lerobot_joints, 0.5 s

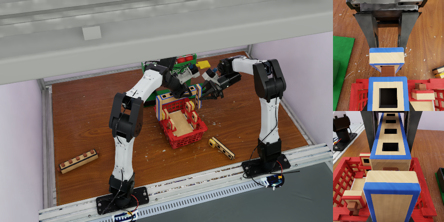R joints 8 112 81 -66 -72 -97, 326 -113 162, -13 94 -32, 99 14 -2, 31. L joints -38 105 96 -45 30 34, 317 -49 209, 9 -70 -71, -99 -13 1, 31. Camera -598 311 1164, 65 -19 -74, -27 -96 1
{"right_j1.pos": 7.5, "right_j2.pos": 112.1, "right_j3.pos": 81.1, "right_j4.pos": -66.4, "right_j5.pos": -72.1, "right_j6.pos": -96.8, "right_grip.pos": 34, "left_j1.pos": -38.0, "left_j2.pos": 105.4, "left_j3.pos": 95.5, "left_j4.pos": -44.7, "left_j5.pos": 29.8, "left_j6.pos": 34.5, "left_grip.pos": 34}

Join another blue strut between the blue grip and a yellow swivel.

{"right_j1.pos": 8.2, "right_j2.pos": 111.6, "right_j3.pos": 80.8, "right_j4.pos": -64.4, "right_j5.pos": -71.9, "right_j6.pos": -95.4, "right_grip.pos": 0, "left_j1.pos": -38.4, "left_j2.pos": 105.5, "left_j3.pos": 95.5, "left_j4.pos": -44.5, "left_j5.pos": 29.8, "left_j6.pos": 34.6, "left_grip.pos": 0}
